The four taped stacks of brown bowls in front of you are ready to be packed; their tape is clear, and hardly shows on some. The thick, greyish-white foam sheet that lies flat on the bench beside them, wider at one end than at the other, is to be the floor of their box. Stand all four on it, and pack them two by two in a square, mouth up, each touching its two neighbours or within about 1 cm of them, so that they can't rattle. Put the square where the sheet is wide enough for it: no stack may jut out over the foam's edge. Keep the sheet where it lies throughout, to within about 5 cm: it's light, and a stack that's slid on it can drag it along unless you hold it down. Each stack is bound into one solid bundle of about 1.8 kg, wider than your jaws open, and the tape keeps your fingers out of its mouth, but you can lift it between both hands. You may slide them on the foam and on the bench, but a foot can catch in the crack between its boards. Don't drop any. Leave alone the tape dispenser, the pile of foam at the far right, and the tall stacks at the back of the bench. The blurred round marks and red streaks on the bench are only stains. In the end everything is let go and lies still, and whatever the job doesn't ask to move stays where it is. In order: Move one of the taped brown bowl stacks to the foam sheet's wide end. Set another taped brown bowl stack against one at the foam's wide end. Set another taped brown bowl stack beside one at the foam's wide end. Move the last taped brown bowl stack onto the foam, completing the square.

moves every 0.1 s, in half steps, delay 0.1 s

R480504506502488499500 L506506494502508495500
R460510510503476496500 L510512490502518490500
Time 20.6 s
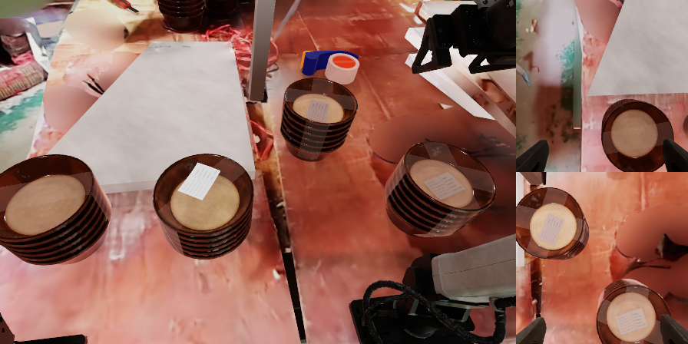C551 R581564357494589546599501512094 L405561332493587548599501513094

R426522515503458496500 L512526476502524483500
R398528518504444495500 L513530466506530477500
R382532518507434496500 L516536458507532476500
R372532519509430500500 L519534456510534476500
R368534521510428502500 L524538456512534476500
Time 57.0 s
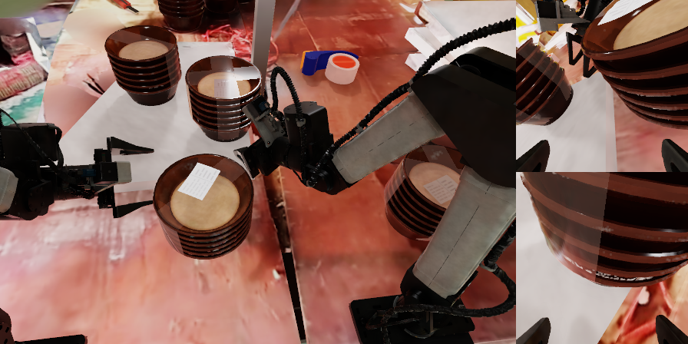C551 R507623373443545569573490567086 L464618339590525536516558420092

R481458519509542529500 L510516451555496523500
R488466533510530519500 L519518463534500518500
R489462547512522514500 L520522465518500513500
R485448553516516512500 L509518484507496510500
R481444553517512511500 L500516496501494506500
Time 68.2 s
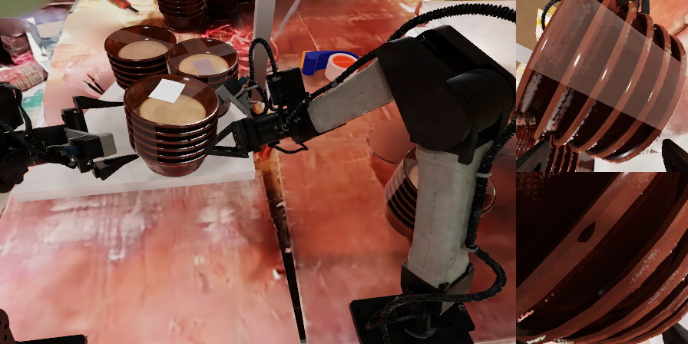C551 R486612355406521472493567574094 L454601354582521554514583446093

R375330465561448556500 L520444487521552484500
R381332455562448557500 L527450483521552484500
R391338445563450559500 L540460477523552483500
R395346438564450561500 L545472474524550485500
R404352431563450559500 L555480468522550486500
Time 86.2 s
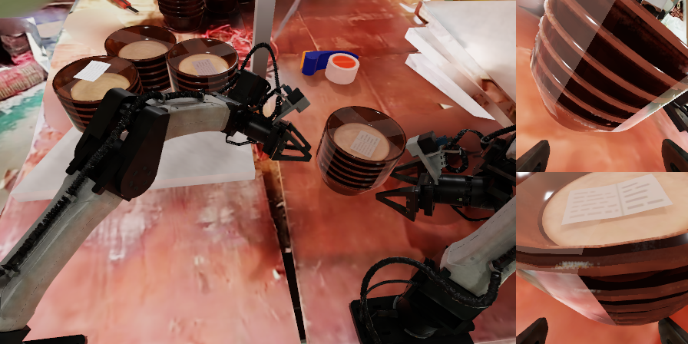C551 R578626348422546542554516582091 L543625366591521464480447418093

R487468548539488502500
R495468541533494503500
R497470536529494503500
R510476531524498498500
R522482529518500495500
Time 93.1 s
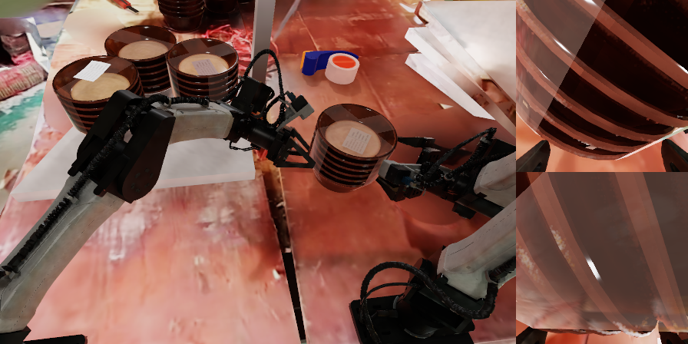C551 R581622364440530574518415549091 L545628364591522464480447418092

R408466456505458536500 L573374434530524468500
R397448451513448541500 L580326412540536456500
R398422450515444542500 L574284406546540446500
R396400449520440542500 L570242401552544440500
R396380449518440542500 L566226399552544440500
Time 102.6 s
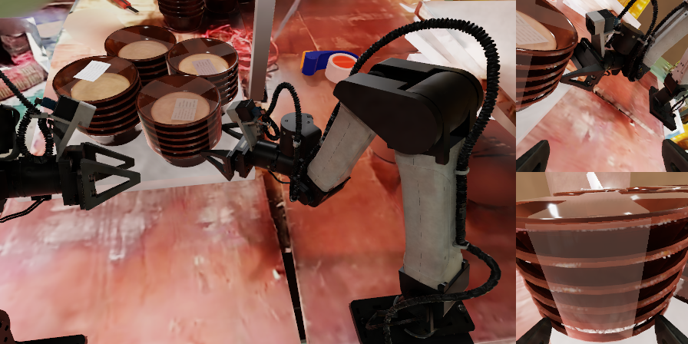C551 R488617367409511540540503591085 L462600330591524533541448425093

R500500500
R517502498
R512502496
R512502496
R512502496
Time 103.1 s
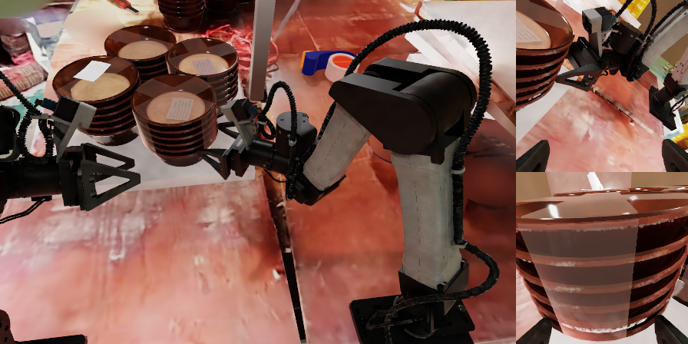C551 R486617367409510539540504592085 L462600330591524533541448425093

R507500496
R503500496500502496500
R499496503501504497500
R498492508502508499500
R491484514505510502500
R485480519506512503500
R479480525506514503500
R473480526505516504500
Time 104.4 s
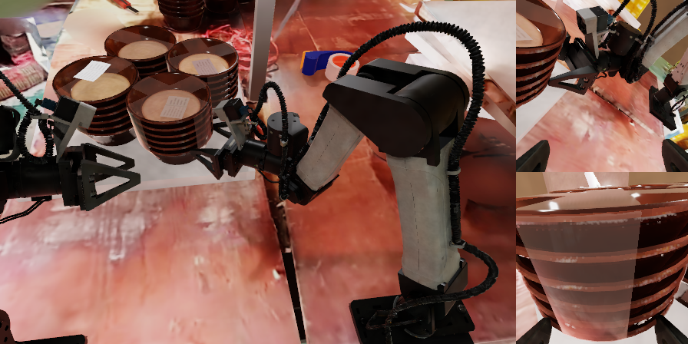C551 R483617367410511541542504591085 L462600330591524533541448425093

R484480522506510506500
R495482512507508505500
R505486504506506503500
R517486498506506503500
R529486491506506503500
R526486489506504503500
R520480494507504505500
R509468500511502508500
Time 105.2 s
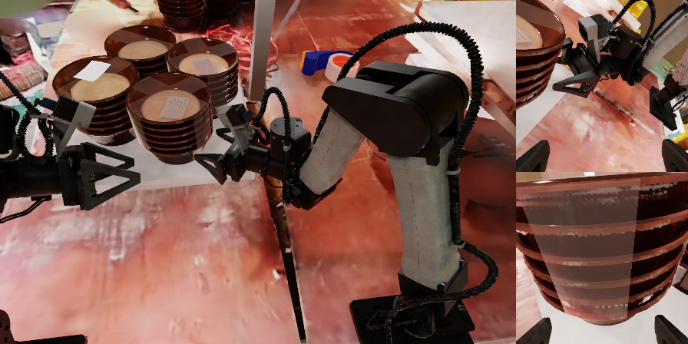C551 R485620366410514542543505590085 L462600330591524533541449425093

R505468497510502506500
R505472497508502507500
R505474497507502505500
R504474498507502505500
R503476501506502503500
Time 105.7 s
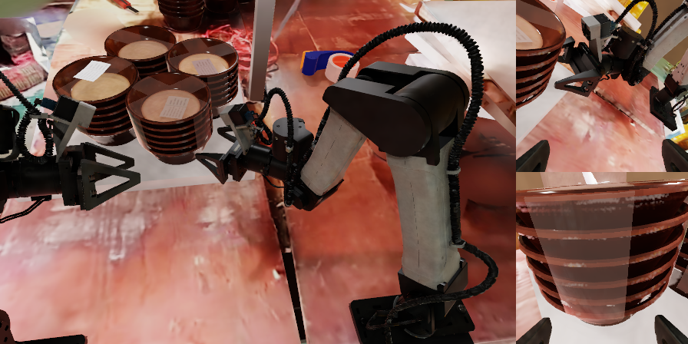C551 R486619366410512543543504590085 L462600330591524533541449425093

R501480502505502504500
R501490502
hold
R499506498
R499506498
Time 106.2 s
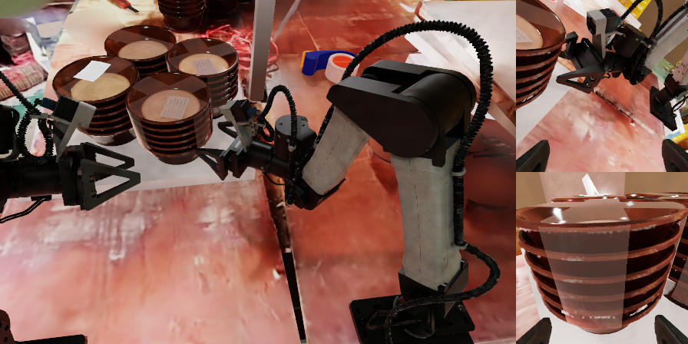C551 R486615366410508544544502590085 L462600330591524533541449425093

R499504498
R499504498
R499504498
R499504498
R499504498
R499504498
hold
R518514488491498487500
R537522476482498475500
R556510465478498467505
R567494464476500463505
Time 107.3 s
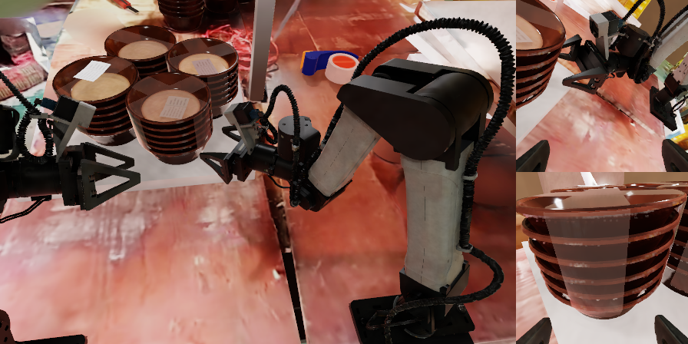C551 R490616364412515544545503589086 L462600330591524533541449425093

R568484461476498463507
R564488459473498462500
R556496461474496464500
R548502463474496468500
R533500473482496478500
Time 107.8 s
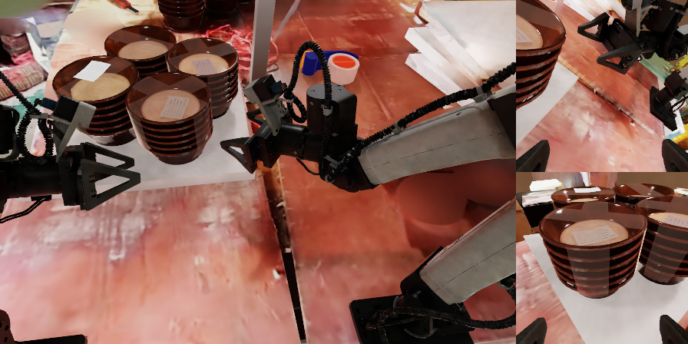C551 R502602360416529547549501587093 L462600330591524533541449425093

R521482484491496487500
R508482494494496494500
R500484500496496497500
R495486503
R495486503
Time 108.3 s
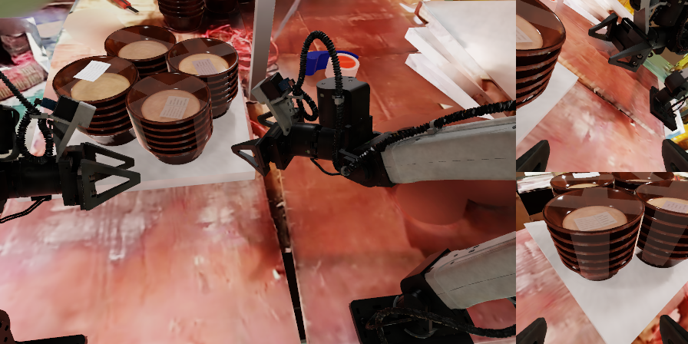C551 R506602356419537545550502587093 L462600330591524533541449425093

R494482506
R494480506
R493482504
R496492500
R498498496
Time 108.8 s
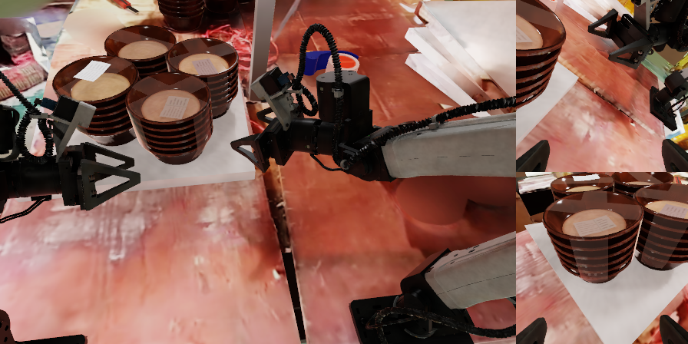C551 R505600357419537545549502587093 L462600330591524533541449425093

hold
hold
hold
hold
hold
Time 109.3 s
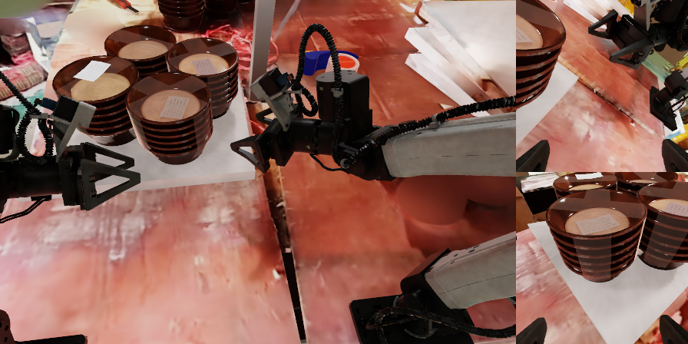C551 R505600357418538543548503588093 L462600330591524533541449425093

hold
hold
hold
hold
hold
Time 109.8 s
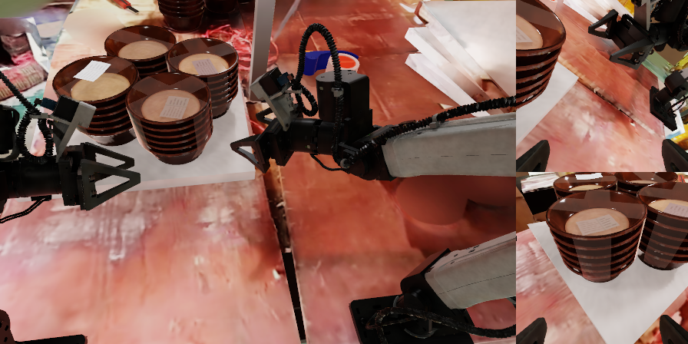C551 R505600357418538543548503588093 L462600330591524533541449425093

hold
hold
hold
hold
hold
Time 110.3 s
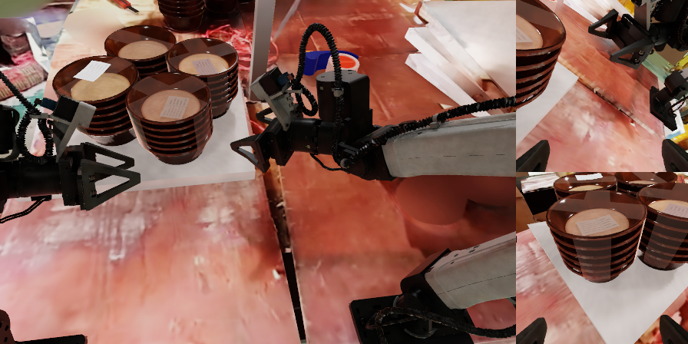C551 R505600357418538543548503588093 L462600330591524533541449425093

done
